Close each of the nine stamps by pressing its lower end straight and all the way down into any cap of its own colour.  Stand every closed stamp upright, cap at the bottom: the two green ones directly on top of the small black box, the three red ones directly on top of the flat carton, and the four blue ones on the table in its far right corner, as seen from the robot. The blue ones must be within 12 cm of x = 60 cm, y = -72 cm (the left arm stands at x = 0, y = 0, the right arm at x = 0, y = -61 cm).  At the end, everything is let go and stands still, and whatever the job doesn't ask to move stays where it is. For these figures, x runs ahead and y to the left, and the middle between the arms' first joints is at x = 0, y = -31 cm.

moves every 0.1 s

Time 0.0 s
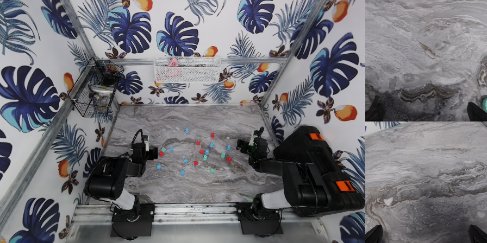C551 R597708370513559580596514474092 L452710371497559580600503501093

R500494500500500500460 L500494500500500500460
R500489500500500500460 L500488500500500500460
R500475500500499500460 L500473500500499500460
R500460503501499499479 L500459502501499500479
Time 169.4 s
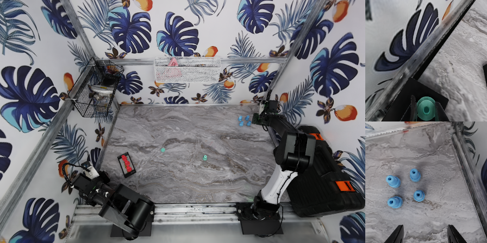C551 R621695404521578559596494473047 L389703327453567558578501563034

L500497500499499500525
L497491502
L496482504502500502500
L494474505503501503500
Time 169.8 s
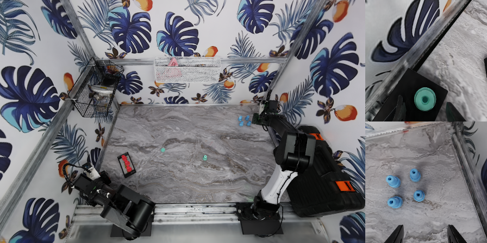C551 R621695404521578559596494473047 L390705326454570555577500563047

L493455506503502504500
L493440508503502505500
L506439512503506504500
L522449514502509502500
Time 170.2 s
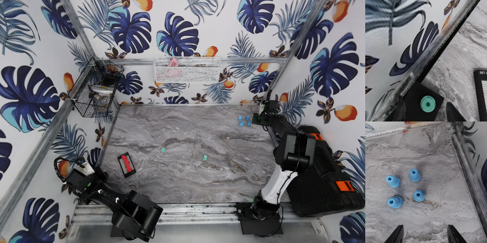C551 R621695404521578559596494473047 L388691327451566557577503563047

L550471521501516499500
L568484526500521498500
L578493530500524498500
L580500529500522498500
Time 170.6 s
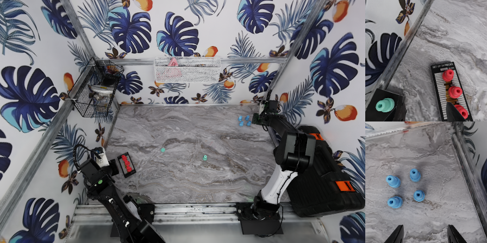C551 R621695404521578559596494473047 L413683336469565569593504538047

L578506528500520498500
L575507527500518498500
L570503529502515499500
L568497534505514499500
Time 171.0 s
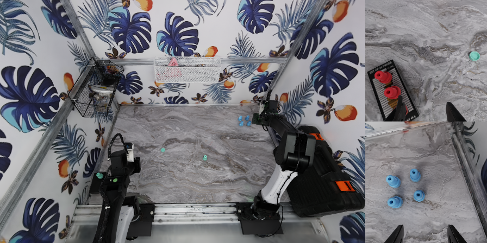C551 R621695404521578559596494473047 L444689342494570571600504504047

L569495536506513499500
L572492536508514498500
L577486534511515496500
L583478534513516494500
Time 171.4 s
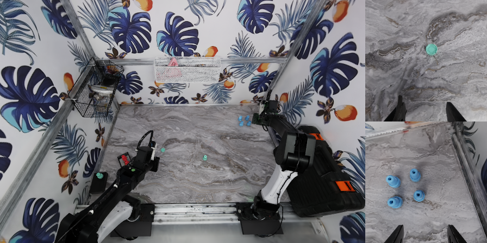C551 R621695404521578559596494473047 L468698346508576564598506480047

L589474531514518492500
L594471529514519490500
L597474525512520490500
L599477522510521490500
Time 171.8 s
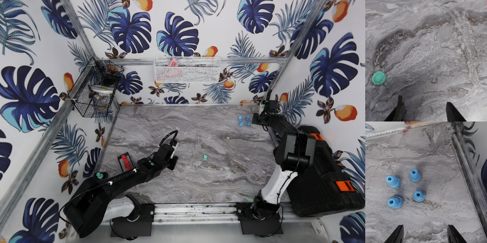C551 R621695404521578559596494473047 L495698348525575562590506457047

L601478520509523490500
L603480517508524489500
L597483513507524490500
L592486510506524490500
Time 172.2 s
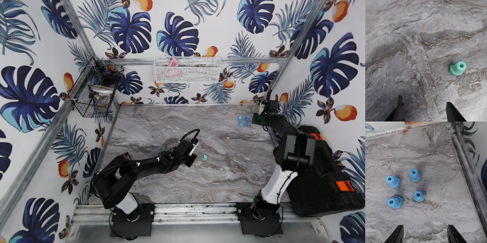C551 R621695404521578559596494473047 L522699351540573555578505438047

L575492507506520491500
L562498506505517492500
L543500504505512492500
L531499504505508493500
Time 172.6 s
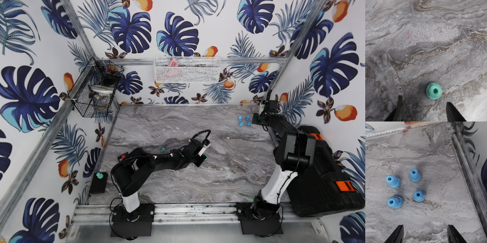C551 R621695404521578559596494473047 L535704351548573549569504428047

L523491504505505492500
L521487504505504492500
L519487503504504493500
L517489503504503494500
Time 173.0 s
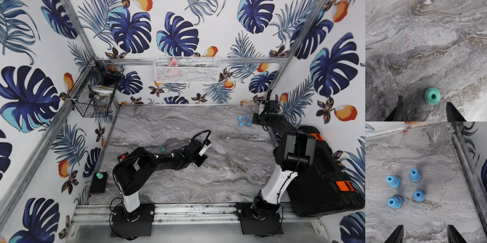C551 R621695404521578559596494473047 L536704352550571550568504427047

L517490502503503494500
L516490502503503494500
L514491502503503495500
L511491503502502496500
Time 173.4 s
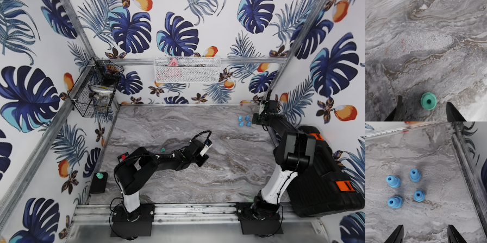C551 R621695404521578559596494473047 L539703351553569550567503425047

L508492503502501497500
L504495502
hold
L499502499
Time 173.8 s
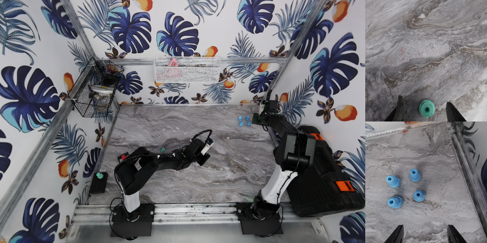C551 R621695404521578559596494473047 L540701352555566551566502425047

L499502499
L499502499
L499502500
L498502500
L498502500
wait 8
L499505499499500501486
L499508499500500501485
L499517499500500501492
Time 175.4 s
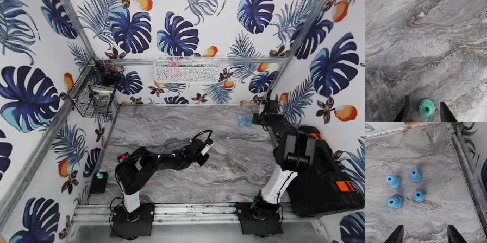C551 R621695404521578559596494473047 L540702352555567550566502425033

L499524499
L499526499
L500523500
L501513501
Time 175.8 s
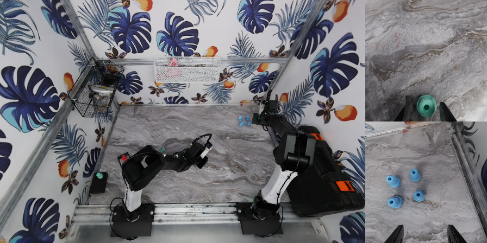C551 R621695404521578559596494473047 L540711351553569549566503425033

L502506502502499497500
L502501502502499497500
L502500501
hold
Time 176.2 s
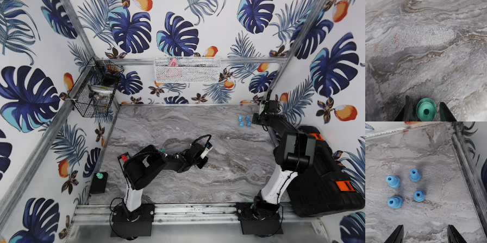C551 R621695404521578559596494473047 L540711352554568550566503425033

hold
L499502499
L499503499
L499502499
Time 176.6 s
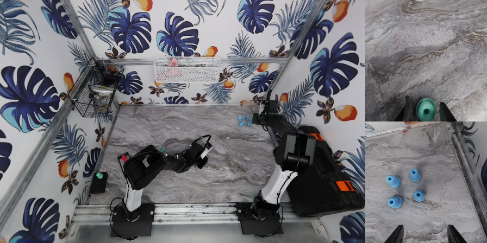C551 R621695404521578559596494473047 L540712352555567550566503425033

hold
hold
hold
hold
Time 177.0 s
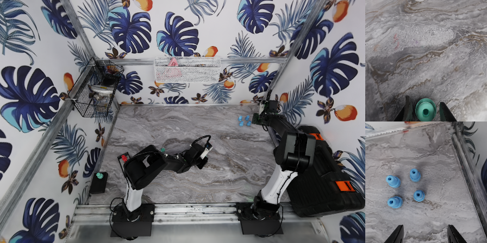C551 R621695404521578559596494473047 L540712352555567550566502425033

hold
hold
L500500500500500500467
L500500500500500500467
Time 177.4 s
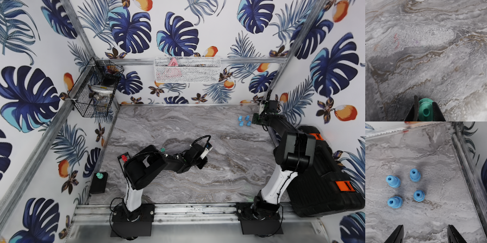C551 R621695404521578559596494473047 L540712352555567550566502425016

L500500500500500500484
L500500500500500500484
L500500500500500500484
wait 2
L500493500
L500487500
L498473501
L496458501500499500490
L483452505501495499490
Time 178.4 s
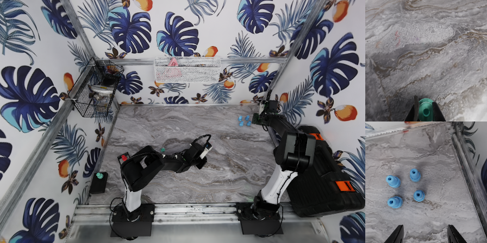C551 R621695404521578559596494473047 L539708351553569549566502425016

L472451511502492498490
L449465515501486499490
L426483519499481501490
L410496520498477502490
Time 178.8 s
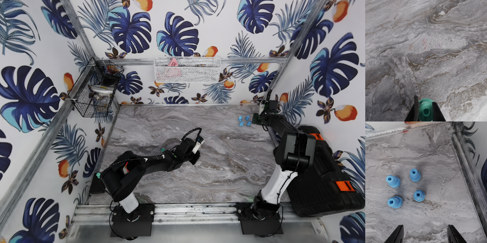C551 R621695404521578559596494473047 L524698355548566557576502435016

L408497520499476502490
L411494519500477500490
L414492519501477499490
L422493517501479499490
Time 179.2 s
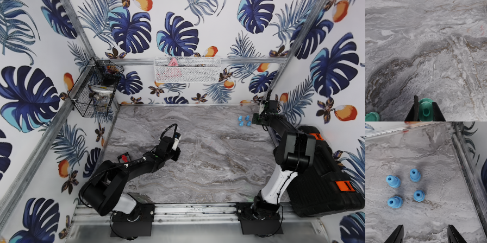C551 R621695404521578559596494473047 L495698362530567568590502457016

L430496515501482500490
L446501510501487500490
L456506507500490500490
L476506504501496499490
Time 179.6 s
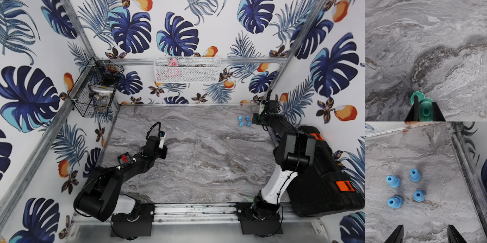C551 R621695404521578559596494473047 L476702366516569571597503475016

L490504504
L499499504503502499490
L501498504503502499490
L500495504503502499490
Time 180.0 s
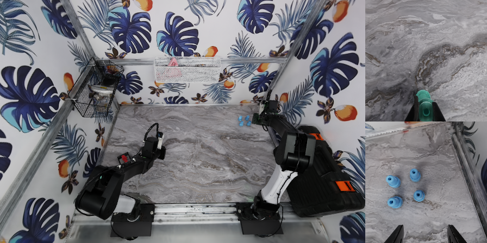C551 R621695404521578559596494473047 L474703367516568572597502476016

L500495503
L500497502
L499497502
L499497502
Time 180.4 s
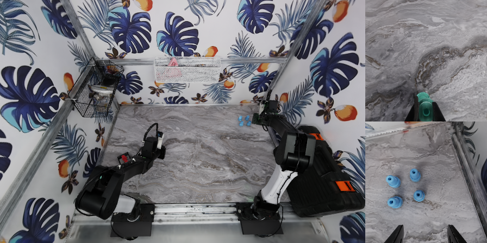C551 R621695404521578559596494473047 L474702367517567572597502475016

L499498501
hold
hold
hold
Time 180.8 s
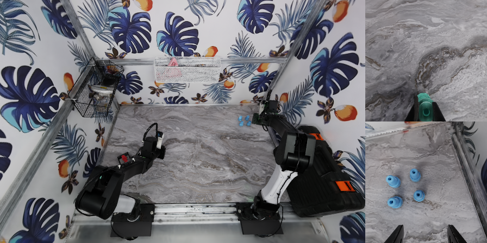C551 R621695404521578559596494473047 L474702367518567572597502474016

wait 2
L499501503
L498504505
L497508507
L498513507
L499515505
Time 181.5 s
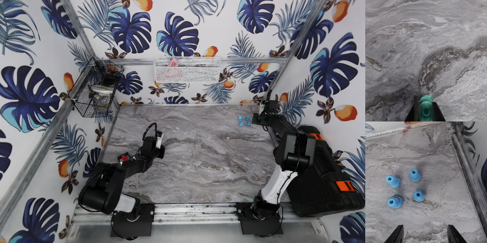C551 R621695404521578559596494473047 L473704369517567573597502475016

L501514503
L501511501
L501508501
L501504502
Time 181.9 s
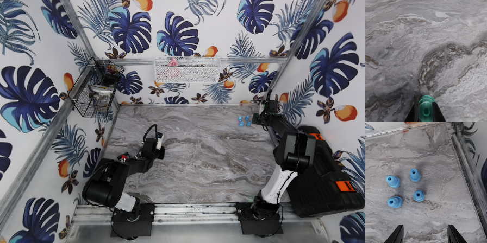C551 R621695404521578559596494473047 L473707369518567573597502475016

L501503502
L501503501
L501503500
L500504500
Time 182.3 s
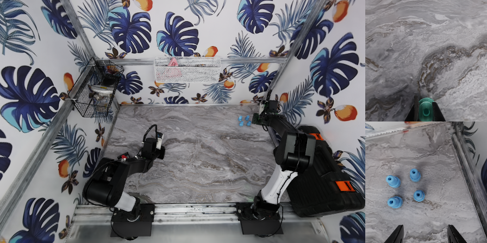C551 R621695404521578559596494473047 L473707369518566573597502475016

L500504499
L500504499
hold
hold
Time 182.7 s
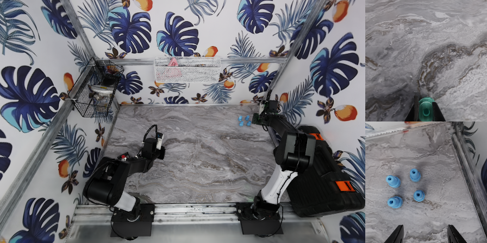C551 R621695404521578559596494473047 L473708369518566573597502475016

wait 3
L500501500
L500502501
L501504501
L500505501
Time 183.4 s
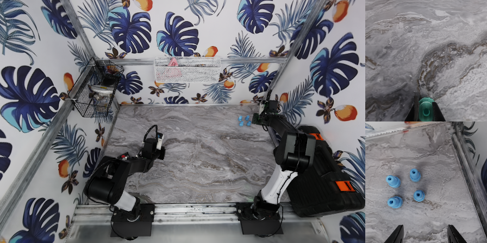C551 R621695404521578559596494473047 L473709369518567572597502474016

L500505501
L500506500
L499511496498500501490
L498518492495500502490
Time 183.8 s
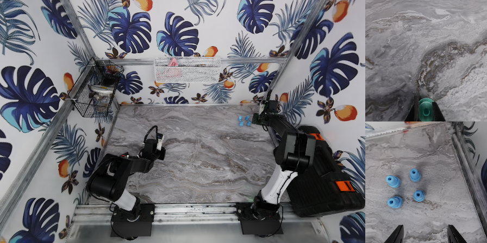C551 R621695404521578559596494473047 L473711370518566573597502474016

L498516492495500502490
L498513492495500502490
L497513491494500502490
L497513491494500502490
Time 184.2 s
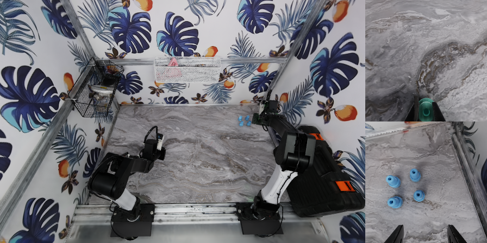C551 R621695404521578559596494473047 L474711370518566573597502474016

L497513491494500502490
L497513491494500502490
L497513491494500502490
L497512491494500502490
L500495500499500501490
L503478509504500499490
L503464509504500499490
L503450508505500499490
L504451510507500498490
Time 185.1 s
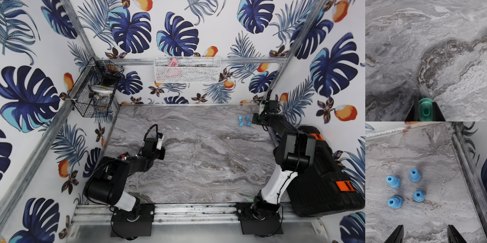C551 R621695404521578559596494473047 L473707369517568571597502474016

L504458513508500498490
L504473512507500498490
L504479511506500498490
L505475513508499498490
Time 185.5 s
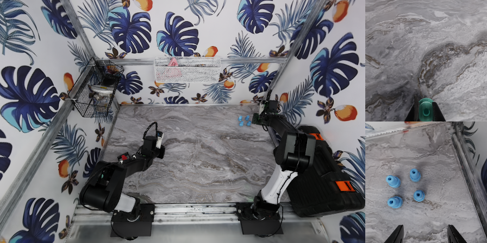C551 R621695404521578559596494473047 L473705368517569570597502474016

L505474515509500497490
L505474515509499497490
L503479512508499497490
L503478508506499498490
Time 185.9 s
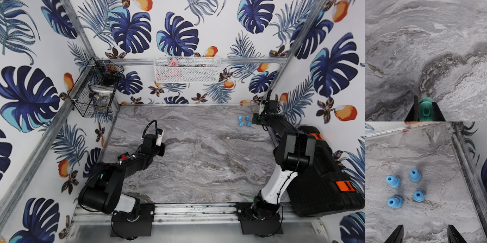C551 R621695404521578559596494473047 L474700371518565573597502474016

L501478505504499499490
L498469502
L495464498500498500490
L478470489497493500490
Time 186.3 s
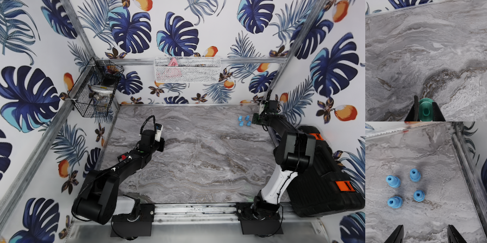C551 R621695404521578559596494473047 L474687373519559578597502475016

L463479481495488501490
L437497471492481501490
L423508466490476501490
L415518461490473500490
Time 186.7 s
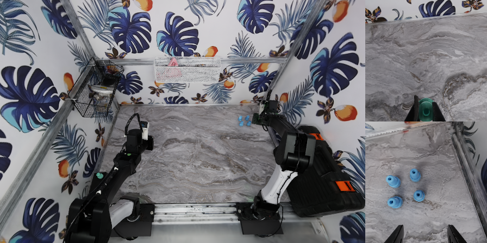C551 R621695404521578559596494473047 L455677369504556582600502494016

L416526457488473500490
L421528452488475499490
L425525449489476498490
L434523442490478497490
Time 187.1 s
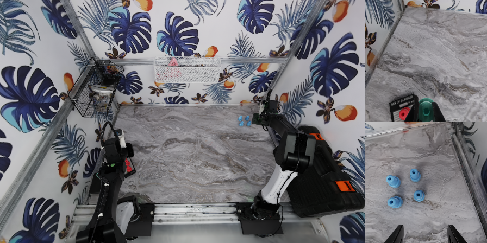C551 R621695404521578559596494473047 L424678357476559577596502529016

L442522438491480497490
L450523433491481496490
L455524431491482495490
L461527436492484493490
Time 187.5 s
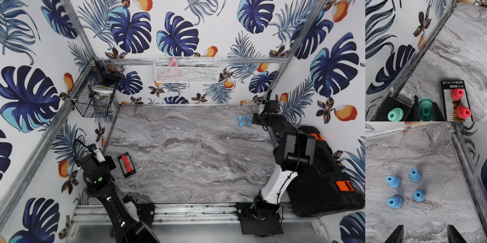C551 R621695404521578559596494473047 L400677335451559564581504558016

L467529442493486492490
L478539456495491492490
L484548466496494493490
L494556481498499494490
